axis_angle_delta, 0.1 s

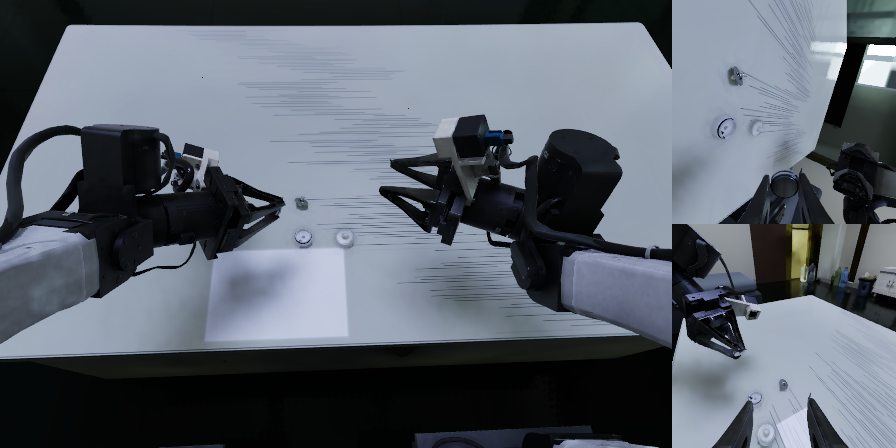R 334 -96 165, 46 88 -14, 88 -47 -1, 37. L 326 62 114, 38 -78 -50, 28 -42 86, 19. Camera 64 0 561, 47 -4 -88, -5 -100 3

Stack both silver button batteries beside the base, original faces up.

right position: -0.1 -0.1 -0.6; rotation: 0.15 0.99 0.02 1.2; gripper: 3.8
left position: 0.8 2.0 -1.2; rotation: 0.99 -0.15 0.04 20.0; gripper: 1.4
